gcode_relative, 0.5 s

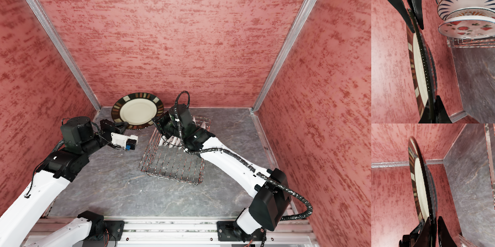R 362 67 312, 58 74 -33, -19 -26 -95, 7. L 334 185 315, 84 -41 -36, -30 20 -93, 7. Camera -53 -61 799, 63 -1 -77, 0 -100 1

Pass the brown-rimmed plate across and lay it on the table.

T1 G91 G1 X0.2 Y0.5 Z0.3 A0.1 B-0.1 C0.2 S0.0
T2 G91 G1 X0.0 Y-0.4 Z0.2 A0.1 B-0.1 C0.1 S0.0
